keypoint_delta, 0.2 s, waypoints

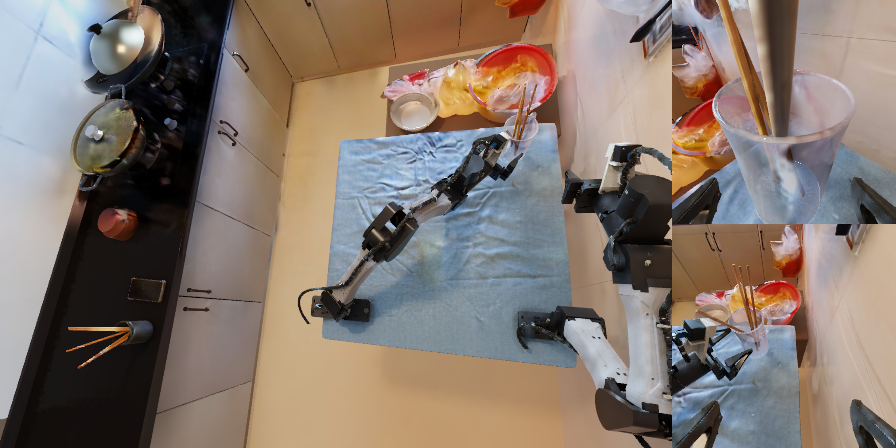R 341 753 288, 7 51 85, 100 0 -9, 92. L 233 960 482, 75 17 64, 65 0 -76, 93. Camera 1060, -28 92 28, 96 29 0

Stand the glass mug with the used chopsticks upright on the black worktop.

R500500500495500501504500500 L520507516502507496496508503
